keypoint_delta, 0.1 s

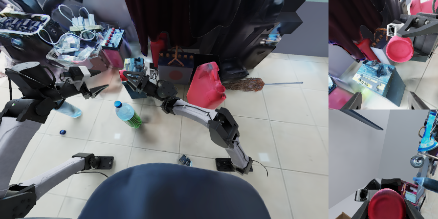R -166 376 313, -85 -42 30, -35 90 27, 47. L -267 371 292, 74 30 60, 47 41 -78, 63. Camera 725, -1 92 38, 100 1 0

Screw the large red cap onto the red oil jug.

R541476504481523487499514499 L470528489497509494490529499
